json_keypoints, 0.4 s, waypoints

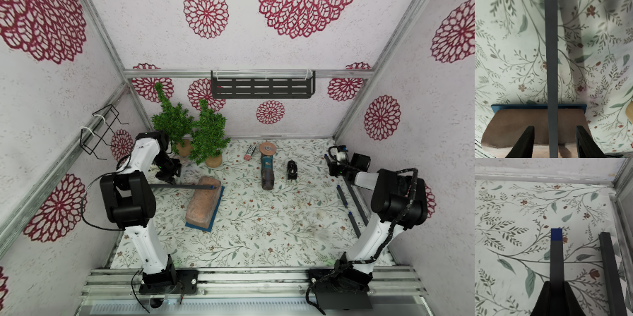R 501 -440 57, 80 7 -60, 8 -100 -1, 14. L 373 336 123, -3 -12 -99, 97 -24 0, 45. Camera -56 59 795, 63 0 -77, -1 -100 0
{"right": {"points": [405.3, -448.5, 128.4, 500.0, -423.2, 57.1, 502.7, -456.9, 56.7]}, "left": {"points": [376.5, 350.5, 242.5, 404.1, 327.9, 123.4, 341.4, 343.2, 123.5]}}

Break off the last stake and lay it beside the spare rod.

{"right": {"points": [407.9, -462.4, 97.1, 505.0, -450.1, 26.9, 505.4, -470.1, 26.8]}, "left": {"points": [376.2, 348.8, 242.5, 404.3, 327.9, 123.2, 340.9, 343.0, 123.4]}}
